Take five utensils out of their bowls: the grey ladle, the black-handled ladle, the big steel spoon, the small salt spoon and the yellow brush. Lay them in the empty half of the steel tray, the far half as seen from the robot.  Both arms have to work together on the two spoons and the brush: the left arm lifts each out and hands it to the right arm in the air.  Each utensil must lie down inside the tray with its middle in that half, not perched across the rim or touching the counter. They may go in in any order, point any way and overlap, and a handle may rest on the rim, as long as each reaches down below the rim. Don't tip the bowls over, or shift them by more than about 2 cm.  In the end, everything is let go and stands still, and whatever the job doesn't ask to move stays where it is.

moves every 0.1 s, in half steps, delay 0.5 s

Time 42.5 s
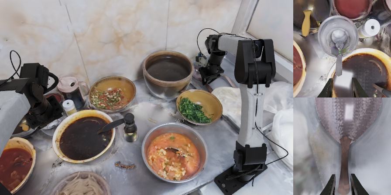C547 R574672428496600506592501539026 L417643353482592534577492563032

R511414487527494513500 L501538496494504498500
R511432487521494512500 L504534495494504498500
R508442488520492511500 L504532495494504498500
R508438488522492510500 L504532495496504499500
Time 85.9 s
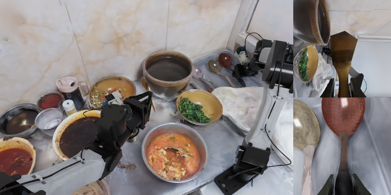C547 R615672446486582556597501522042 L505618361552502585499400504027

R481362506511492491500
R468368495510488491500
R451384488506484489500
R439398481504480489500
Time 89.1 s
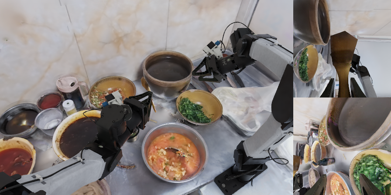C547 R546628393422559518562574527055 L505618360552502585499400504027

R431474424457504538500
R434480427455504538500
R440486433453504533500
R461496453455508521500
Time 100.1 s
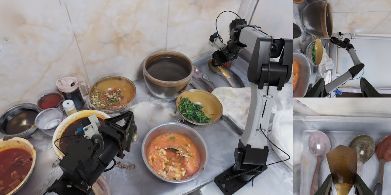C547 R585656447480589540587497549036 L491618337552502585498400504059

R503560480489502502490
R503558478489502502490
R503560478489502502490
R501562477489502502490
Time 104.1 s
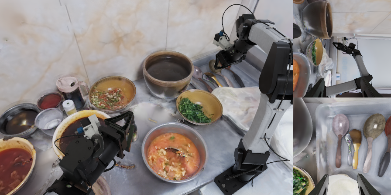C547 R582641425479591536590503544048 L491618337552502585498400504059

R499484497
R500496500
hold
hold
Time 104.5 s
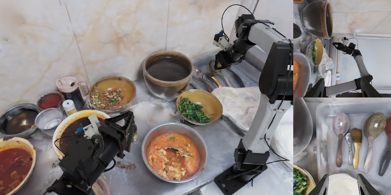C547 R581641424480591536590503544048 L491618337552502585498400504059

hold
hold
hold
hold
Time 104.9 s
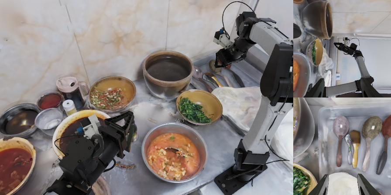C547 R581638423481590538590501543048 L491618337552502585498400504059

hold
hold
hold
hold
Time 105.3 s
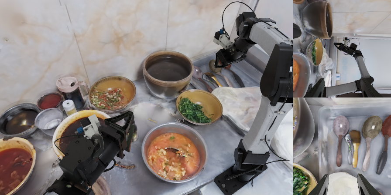C547 R581638423481590538590501543048 L491618337552502585498400504059

hold
hold
hold
hold
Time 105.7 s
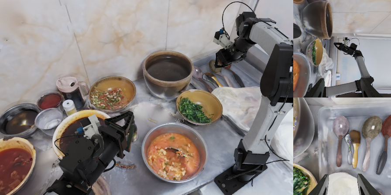C547 R581638423481590538590501543048 L491618337552502585498400504059

done
